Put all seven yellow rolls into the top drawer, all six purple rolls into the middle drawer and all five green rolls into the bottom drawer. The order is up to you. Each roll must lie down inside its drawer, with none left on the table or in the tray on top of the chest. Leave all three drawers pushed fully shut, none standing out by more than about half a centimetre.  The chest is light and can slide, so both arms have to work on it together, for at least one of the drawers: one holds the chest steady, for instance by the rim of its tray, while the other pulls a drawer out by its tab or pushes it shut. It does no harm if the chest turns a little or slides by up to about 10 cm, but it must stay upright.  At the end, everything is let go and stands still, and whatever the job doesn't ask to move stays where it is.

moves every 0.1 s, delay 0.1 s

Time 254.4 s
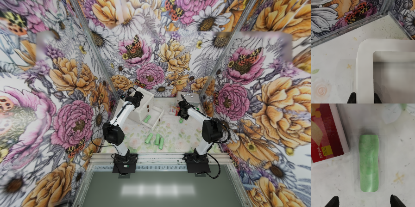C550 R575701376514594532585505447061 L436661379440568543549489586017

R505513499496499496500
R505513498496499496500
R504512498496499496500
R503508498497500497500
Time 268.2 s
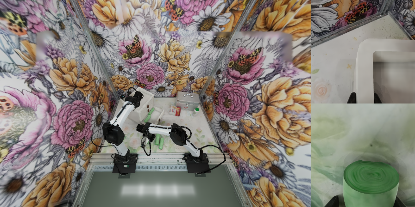C550 R487724323503600497412504548062 L436661379441568543550489586017

R498507503500500501460
R501504501500500500466
R503502501499500499483
R502499501499500499484
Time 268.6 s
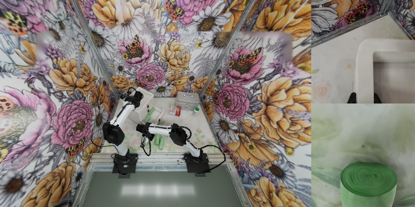C550 R486724324500600498412501548027 L436661379441568543550489586017

R502496501499500499484
R502485501
R502474501
R504460498500500501490
R507450495
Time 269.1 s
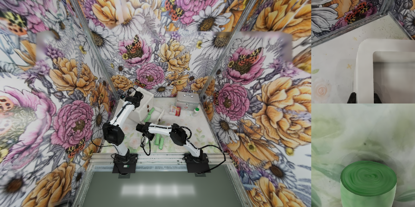C550 R486722324501600498412502548026 L436661379441568543550489586017

R520433491502500504490
R526413490504500508490
R533406501505500511490
R537413513505500510490
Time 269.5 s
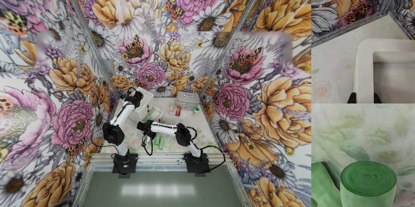C550 R491707322499600499412499548026 L436661379441568543550489586017

R538437536505500508490
R538457555505500506490
R531472571505499507490
R522477577506497510490
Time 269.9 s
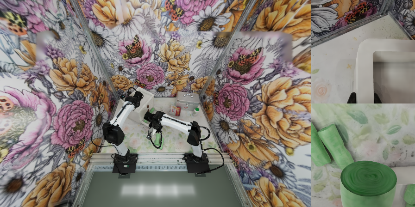C550 R500690331491600503414491551026 L436661379441568543550489586017

R511483580507495513490
R504496581507493512490
R498508581507493512490
R494512581507493512490
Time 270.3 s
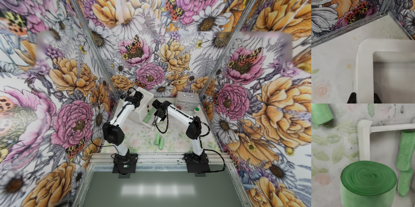C550 R509688360482598508417481553026 L436661379441568543550489586017

R491511575508494512490
R488508569508494511490
R488506552507494509490
R488505539506495508490
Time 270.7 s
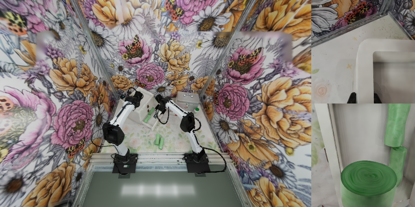C550 R508696385474596512418472550026 L436661379441568543550489586017

R492500519503496506490
R493492510503497505490
R494487505503497504490
R495486505503498504490
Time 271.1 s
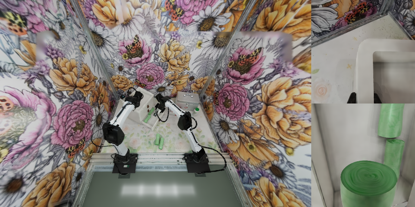C550 R507700391471595513418469548026 L436661379441568543550489586017

R496488504503498503490
R497492502502499502490
R498494501
R499494502
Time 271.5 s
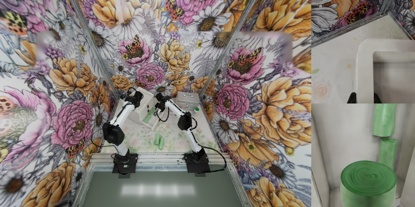C550 R506698391470594514418467547026 L436661379441568543550489586017

R499495502
R499496501
hold
hold
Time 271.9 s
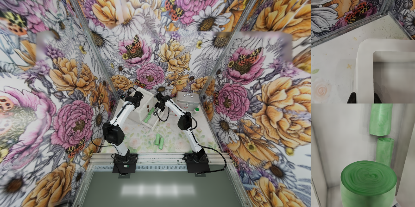C550 R506697392469594515418465546026 L436661379441568543550489586017

hold
R497506496
R492512493
R488525498
R482527506
R479527512504500503490
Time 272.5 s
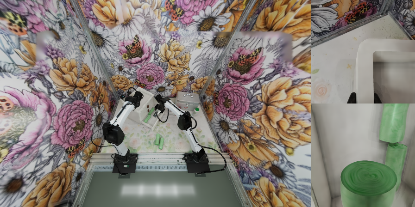C550 R506703390471595511417469547026 L436661379441568543550489586017

R481536513
R485537510
R486530508
R486519507
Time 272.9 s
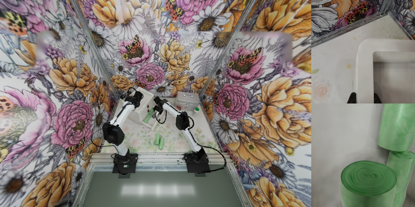C550 R502714394470594513417467546026 L436661379441568543550489586017

R486512507502501502490
R484506508503501504490
R482503508504501505490
R480501508504501507490
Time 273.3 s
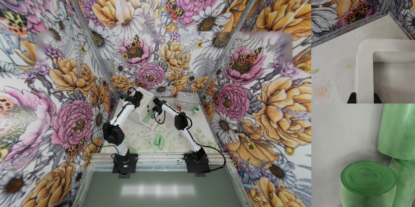C550 R499718396468594514418465546026 L436661379441568543550489586017

R478499508505501508490
R478499508504501508490
R479501507504501508490
R484504504502501506490
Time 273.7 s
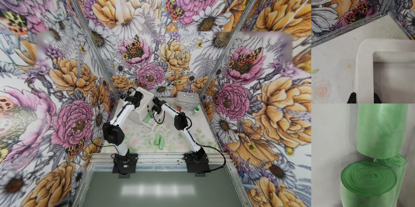C550 R495716398463591518421458544026 L436661379441568543550489586017

R487505502501501504490
R492507498500501502517
R496508496500500501517
R496506496499500501514
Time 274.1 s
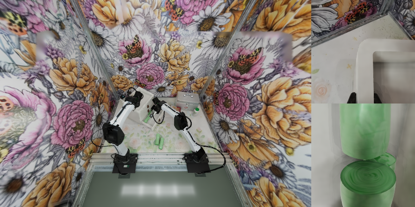C550 R493716400460589520422455544035 L436661379441568543550489586017

R496500496
R498487497
R501480494
R506472492
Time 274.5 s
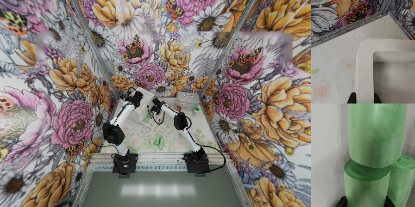C550 R494718399460590519422456544043 L436661379441568543550489586017

R510463490
R514452490
R516445489503500502500
R521441484502499500507
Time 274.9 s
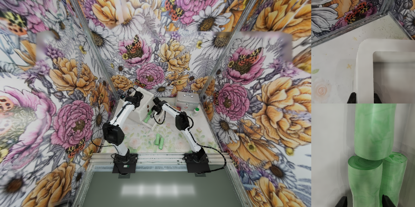C550 R496712396460590518422456544043 L436661379441568543550489586017

R525440480501499498507
R523445459499496493500
R521451438497494488500
R518465418496491483500
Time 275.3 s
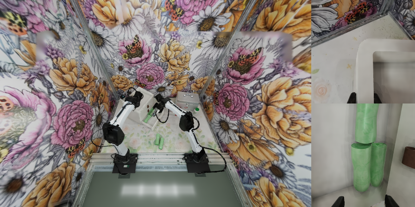C550 R501695390461590518420457542049 L436661379441568543550489586017

R511476405496489481500
R509493400495488479500
R511505404495489478500
R514516411495490478500
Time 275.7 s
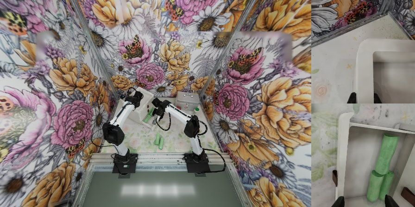C550 R502688360474596508409472531049 L436661379441568543550489586017

R516523415495491479500
R516527424496493482500
R515529433497495485500
R512525453499498490500
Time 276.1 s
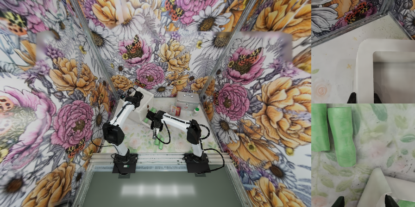C550 R504698332494600498402494519049 L436661379441568543550489586017

R508522470501499494500
R504510489503501498500
R502501498504502500500
R501495501504502501500
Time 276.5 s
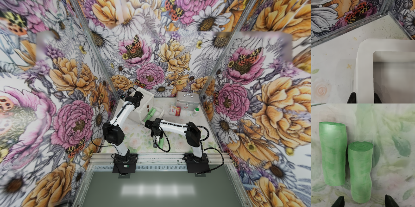C550 R506706321502600494401503516049 L436661379441568543550489586017

R503495500503501500500
R504495500
R505495499
R505495499
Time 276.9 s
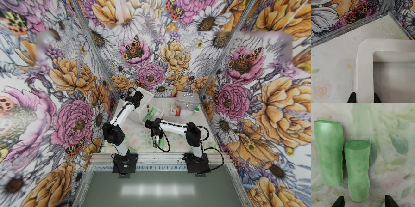C550 R505706322501600496401502516049 L436661379441568543550489586017

R504496499
R502498499
R502501499
R502502499
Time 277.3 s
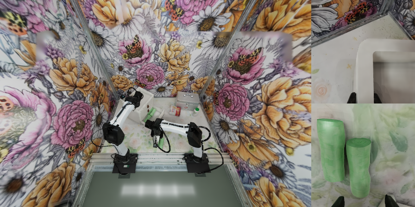C550 R506704322501600498401501517049 L436661379441568543550489586017

R502501499
hold
hold
hold
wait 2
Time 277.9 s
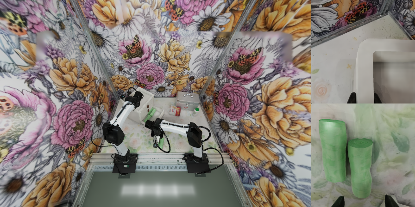C550 R506704321502600498401502517049 L436661379441568543550489586017

hold
R500515501500499500500
R499528502500497500500
R498539503500497500500
R494542505501497501500
R492541506501497502500
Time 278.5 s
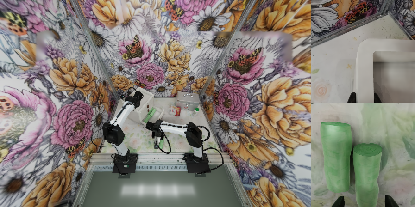C550 R508711320504600497401504516049 L436661379441568543550489586017

R492537506501498502500
R491528506501498503500
R491523506501499503500
R493520505
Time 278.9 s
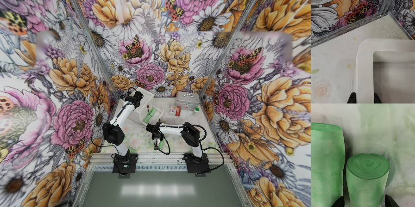C550 R508720321503600497401504515049 L436661379441568543550489586017

R495520504
R497517503
R497514503
R498511503
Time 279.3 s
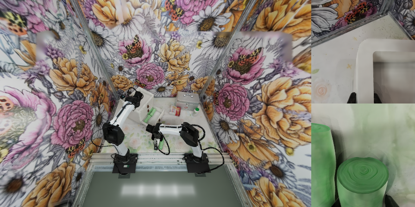C550 R507723321502600498401502515049 L436661379441568543550489586017

R498511502
R499510502499499499461
R499510502499499499460
R499506502499499499478
